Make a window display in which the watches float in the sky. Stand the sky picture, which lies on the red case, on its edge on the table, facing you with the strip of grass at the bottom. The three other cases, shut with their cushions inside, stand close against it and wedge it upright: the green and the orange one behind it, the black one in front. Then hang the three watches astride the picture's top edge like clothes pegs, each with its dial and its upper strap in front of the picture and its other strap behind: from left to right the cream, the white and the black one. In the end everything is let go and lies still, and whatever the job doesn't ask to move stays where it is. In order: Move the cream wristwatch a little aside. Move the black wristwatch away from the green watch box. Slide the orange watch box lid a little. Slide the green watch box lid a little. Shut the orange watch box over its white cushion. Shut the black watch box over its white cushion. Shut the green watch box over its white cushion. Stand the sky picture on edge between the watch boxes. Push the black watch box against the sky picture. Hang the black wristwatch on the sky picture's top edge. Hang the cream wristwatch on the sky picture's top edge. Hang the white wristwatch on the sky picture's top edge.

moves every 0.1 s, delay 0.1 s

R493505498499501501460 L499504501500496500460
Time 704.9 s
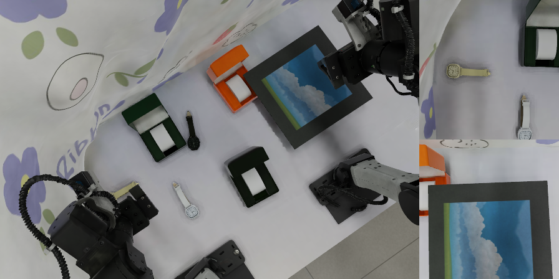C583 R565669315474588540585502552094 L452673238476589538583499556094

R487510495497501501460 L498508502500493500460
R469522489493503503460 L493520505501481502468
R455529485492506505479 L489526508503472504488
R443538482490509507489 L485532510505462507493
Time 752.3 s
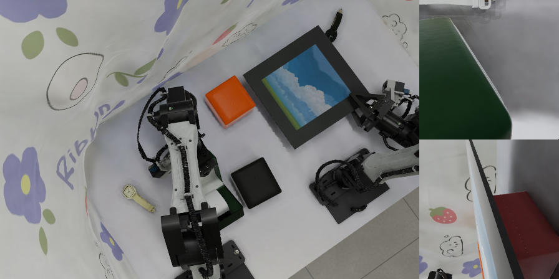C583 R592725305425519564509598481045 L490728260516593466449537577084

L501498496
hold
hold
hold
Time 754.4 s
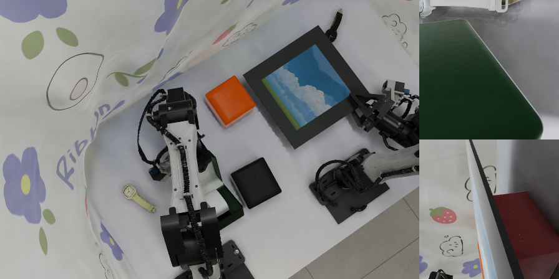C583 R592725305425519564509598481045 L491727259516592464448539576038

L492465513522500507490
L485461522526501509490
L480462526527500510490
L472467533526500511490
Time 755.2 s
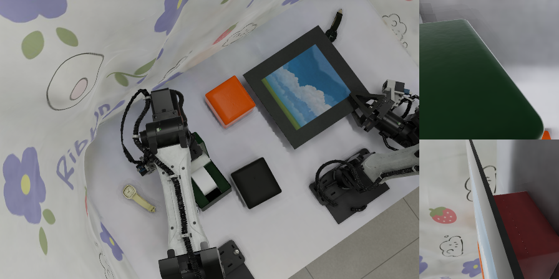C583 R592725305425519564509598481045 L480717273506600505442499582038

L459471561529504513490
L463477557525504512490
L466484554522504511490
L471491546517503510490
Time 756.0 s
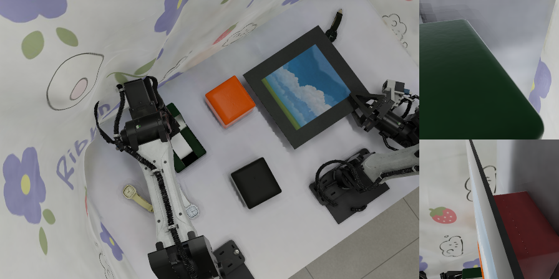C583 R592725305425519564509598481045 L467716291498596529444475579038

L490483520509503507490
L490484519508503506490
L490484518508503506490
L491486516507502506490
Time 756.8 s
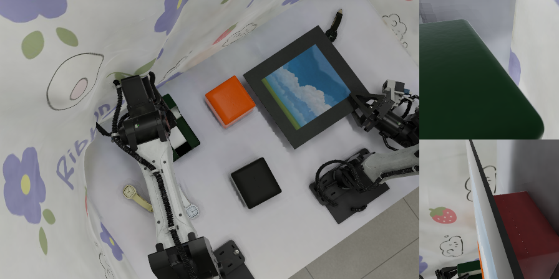C583 R592725305425519564509598481045 L465712296494593536448466578038

hold
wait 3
L501505499
L502509498
L503512497501500500490
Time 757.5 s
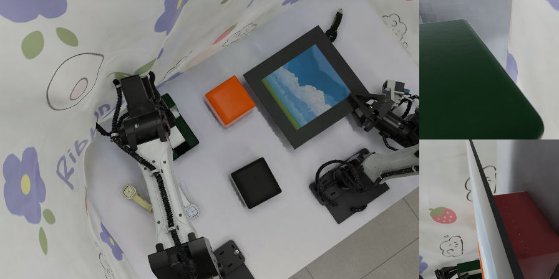C583 R592725305425519564509598481045 L464711297493592537448464577038

L504515494502500501490
L507512488507500505490
L509501486514500509490
L510493482519500513490
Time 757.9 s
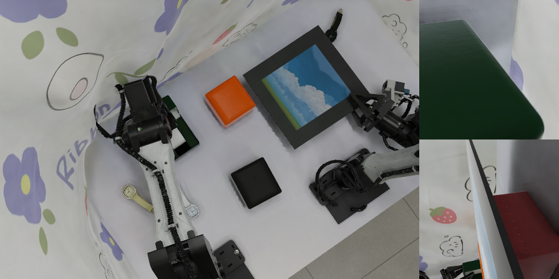C583 R592725305425519564509598481045 L464716295491591541448461576038

L511493483520500514490
L511494485522499515490
L511495485522499515490
L510496487521499515490
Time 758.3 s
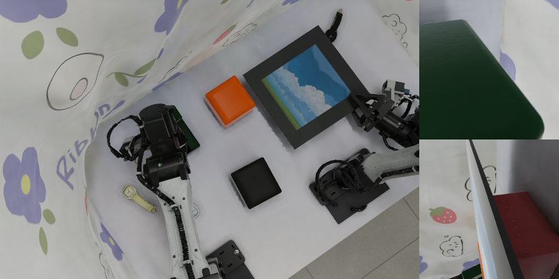C583 R592725305425519564509598481045 L467715290479579558455439566038

L509498488520500513490
L507498491516500511490
L505498493513500509490
L504498496509500507490
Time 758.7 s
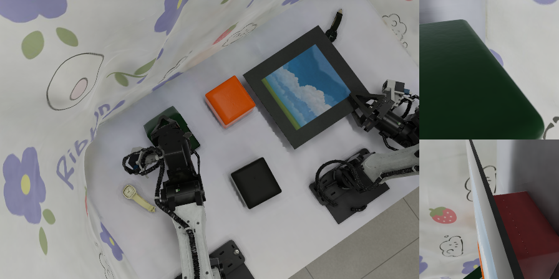C583 R592725305425519564509598481045 L470715286470564571463424553038

L503498497506500505490
L502498496504501503490
L502498496503501502490
L502498496503501502490
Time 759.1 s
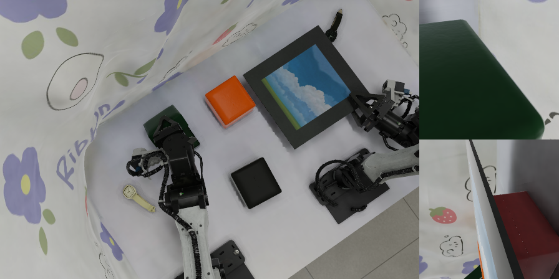C583 R592725305425519564509598481045 L470715286468560573465421550038

L502498496503501502490
L502498496
L501498497
L501498498
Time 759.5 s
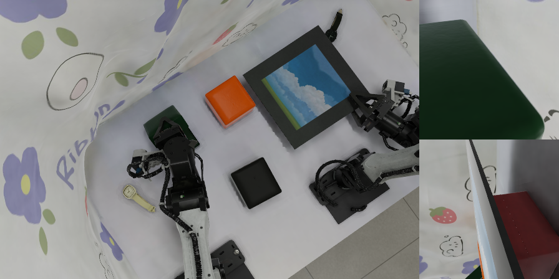C583 R592725305425519564509598481045 L470715286467558575467419549038

L501498499
hold
hold
hold
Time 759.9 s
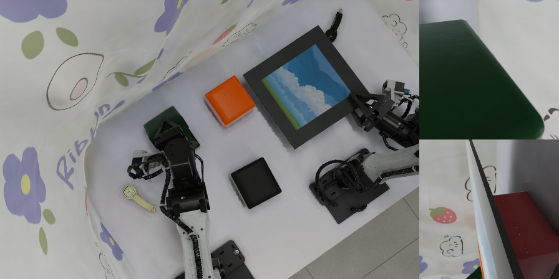C583 R592725305425519564509598481045 L471715285467558575467419549038

hold
L500499500500500500517
L500499500500500500517
L500499500500500500512
hold
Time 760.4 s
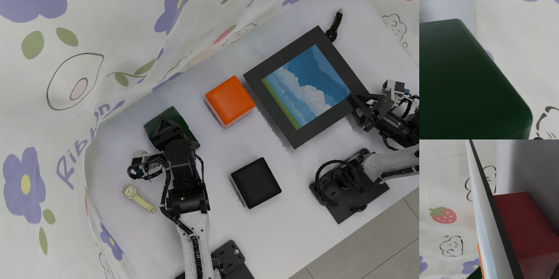C583 R592725305425519564509598481045 L470714285467557575468418548053

L500503501
L500503501
L504496491
L508489481
L511482473
L512482467497499499500
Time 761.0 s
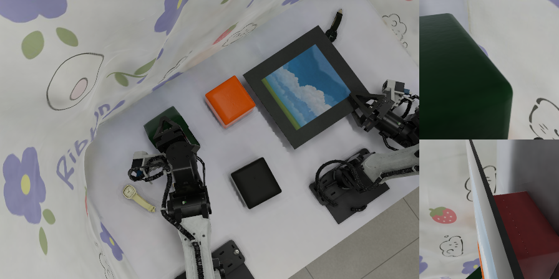C583 R592725305425519564509598481045 L472710284467555577469417546053

L505482481493498497500
L499483494490498495500
L489486512486498493500
L483490522483499491500
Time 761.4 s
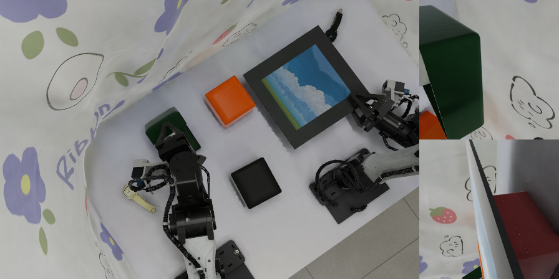C583 R592725305425519564509598481045 L474698280467554578470416546053

L480509525478500488500
L482523522475501487500
L490535515473503486500
L495541509473505486500
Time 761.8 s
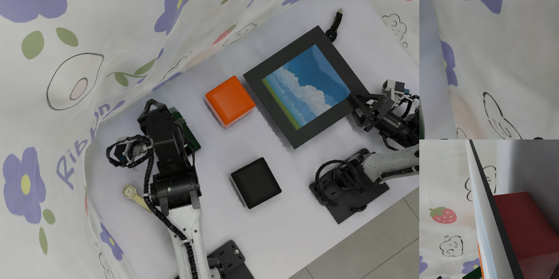C583 R592725305425519564509598481045 L466694292469565569464425555053

L504544495473506487500
L511544483473507487500
L518540473474507488500
L521536469475506489500
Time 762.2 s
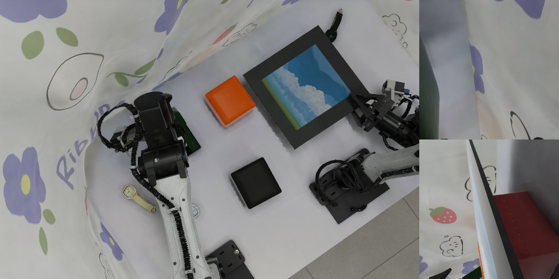C583 R592725305425519564509598481045 L466702293478580555461441570053

L522535468477506490500
L523539465476506491500
L523543466478505492500
L523547466479505493500
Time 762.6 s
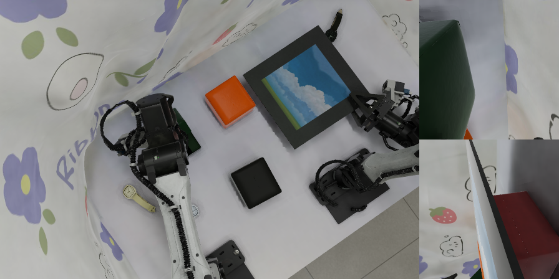C583 R592725305425519564509598481045 L469707288483588545462452579053

L521553468481504493500
L518552471484504494500
L513545478487503494500
L508537487492502495500
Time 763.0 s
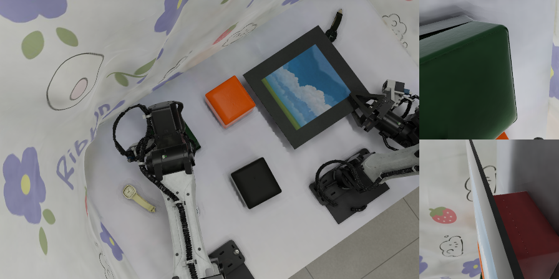C583 R592725305425519564509598481045 L474718280487593534464464586053

L505526494495501496500
L505523496495501496500
L505519495495500496500
L505518495495500496500
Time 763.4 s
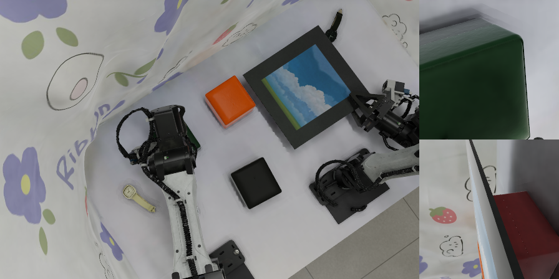C583 R592725305425519564509598481045 L475722279488594533464465587053

L505517494494500496500
L505516494494500496500
L506514493494500496500
L506512493494500495500
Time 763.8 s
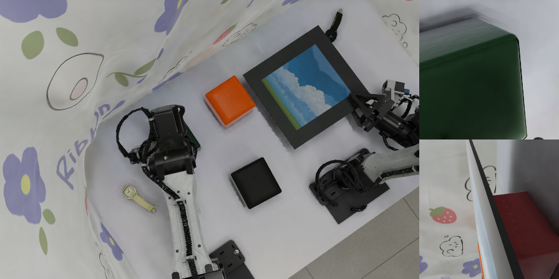C583 R592725305425519564509598481045 L475722280488593534465464586053

L506502493494500496500
L505492493494500496500
L505481493494500496500
L506474492493500495500
L506480488492500495500
L507487485491500495500
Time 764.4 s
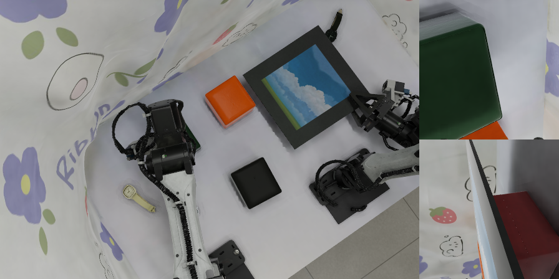C583 R592725305425519564509598481045 L474713282487592537465461585053

L508498483491500495500
L507503484491500495500
L507504486492500495500
L506503488493500496500
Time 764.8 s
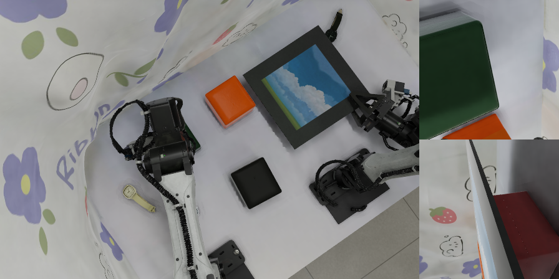C583 R592725305425519564509598481045 L474711281488593534465464586053

L506503490494500496500
L506503491495500496500
L505503492495500496500
L504504493496500497500
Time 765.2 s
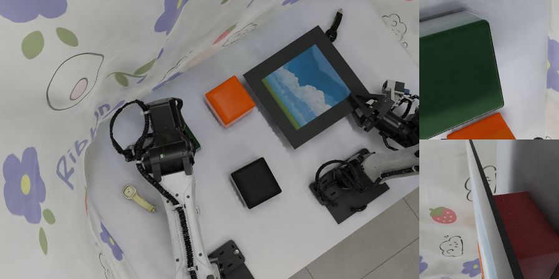C583 R592725305425519564509598481045 L475711280489594532464466587053

L503503495497500498500
L501504497
L500504499
L499503500
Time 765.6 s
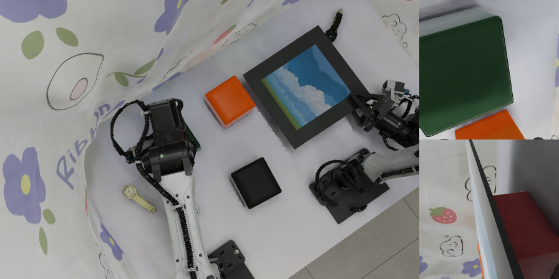C583 R592725305425519564509598481045 L476711278491595530464469588053

L499503501
L499503501
L499502501
hold
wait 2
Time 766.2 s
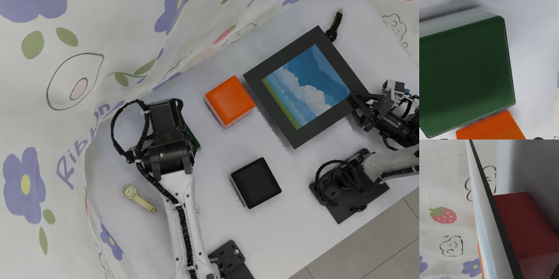C583 R592725305425519564509598481045 L476711278491595529464470588053

hold
R500495500500500500460
R500491500500500500460
R500485500500500500477
R500485498500498496495
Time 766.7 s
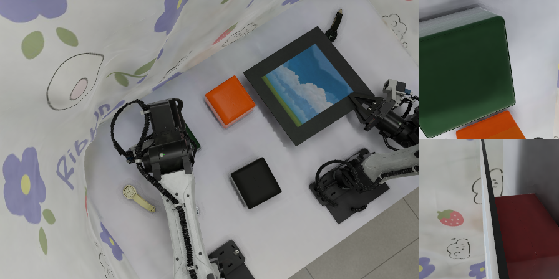C583 R592722305427516566504598481005 L476711278491595529464470588053

R500489497500497494500
R499491497499497495500
R499480497498497497500
R499466498498498499498
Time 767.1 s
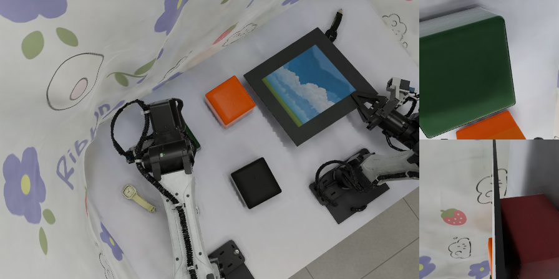C583 R592719305426518565508598483003 L476711278491595529464470588053

R500469499
R498478498
R497489497497500503498
R498493498498500502498
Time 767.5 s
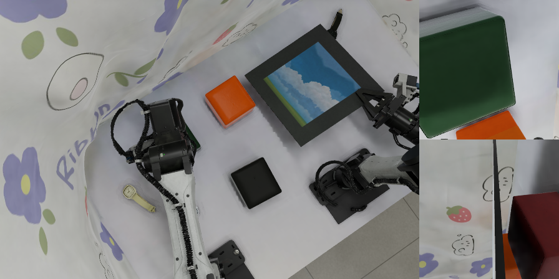C583 R593712305426519564510598483003 L476711278491595529464470588053

R499494499
R499494499
R499495500
R500496500
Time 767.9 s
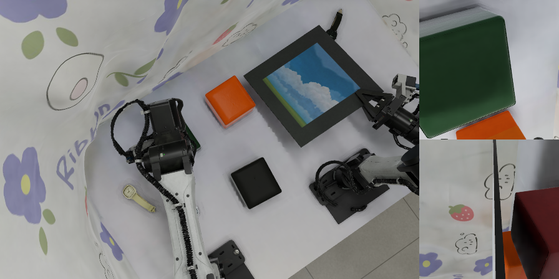C583 R592711305426519564509598481003 L476711278491595529464470588053

R501498501
hold
hold
hold
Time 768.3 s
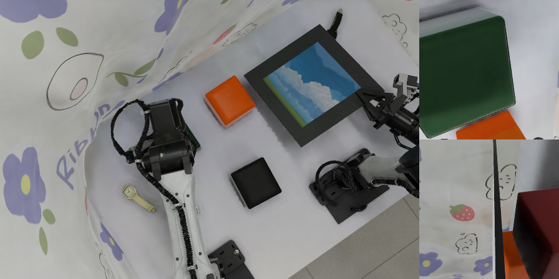C583 R592711305426519564509598481003 L476711278491595529464470588053

hold
R498497501501499500498 L506500495499502501492
R495494501502498500498 L512500491499505502492
R486485503506495499498 L528500479497513505494
